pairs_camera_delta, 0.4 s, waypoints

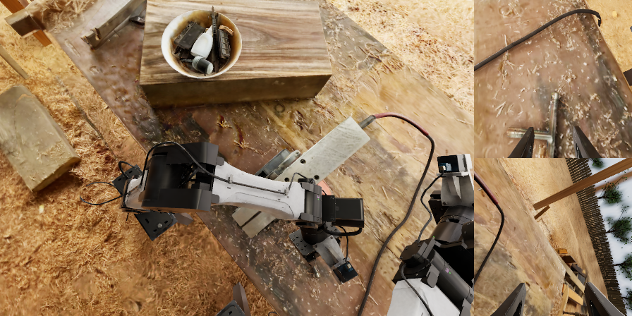R 462 62 485, 75 -45 49, 50 -10 -86, 60. L 199 246 630, 26 80 54, -90 40 -17, 42. Camera 748, 2 -30 -95

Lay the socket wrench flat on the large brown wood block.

R: position x=+0 y=+0 z=-2 rotation rx=+0.1 ry=+0.4 rz=+0.0 grip=+1 | L: position x=-1 y=+5 z=+10 rotation rx=+0.9 ry=+0.5 rz=+2.6 grip=+1
